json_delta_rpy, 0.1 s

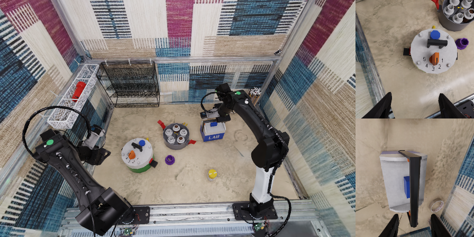R 439 -173 197, 34 8 -94, 93 14 34, 43. L 216 396 261, 51 -24 -82, -42 -91 0, 65. Camera -113 60 882, 63 -1 -78, -3 -100 -1

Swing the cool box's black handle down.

{"right": {"position": {"x": 2.6, "y": 0.9, "z": -7.6}, "grip": 0.39}, "left": {"grip": 0.71}}
